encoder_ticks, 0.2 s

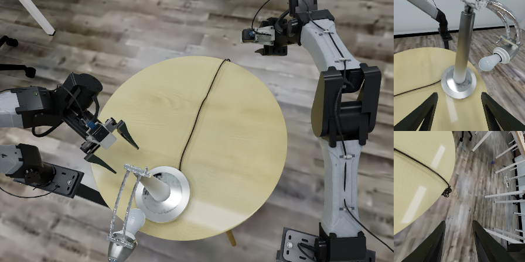R joints 18 144 126 -39 -32 -86, 548 -128 89, 28 65 -70, 82 21 53, 50. L joints -46 69 37 -24 54 47, 81 118 153, -36 -80 -48, -92 39 6, 78. Camera -61 -193 774, 37 22 -90, 27 -95 -13
2253,3685,3487,1606,1681,1066,50,1519,2832,2468,1771,2667,2579,78

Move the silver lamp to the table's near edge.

2252,3661,3481,1603,1667,1058,51,1528,2820,2480,1770,2664,2591,79
